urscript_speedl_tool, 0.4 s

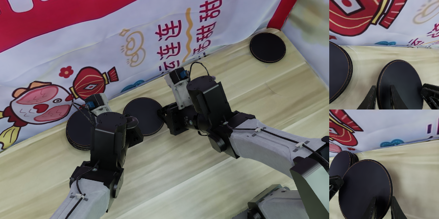R -2 746 319, -65 65 41, 75 43 51, 21. L -100 736 292, 7 63 78, 86 -43 27, 22. Camera 817, 0 92 40, 100 0 0

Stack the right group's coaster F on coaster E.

speedl(in_tool([0.014, -0.177, 0.133, 0.08, -0.07, -0.08]), a=5) # right
rq_move(198) # right
speedl(in_tool([0.082, -0.178, -0.058, 0.07, 0.06, -0.09]), a=5) # left
rq_move(195) # left
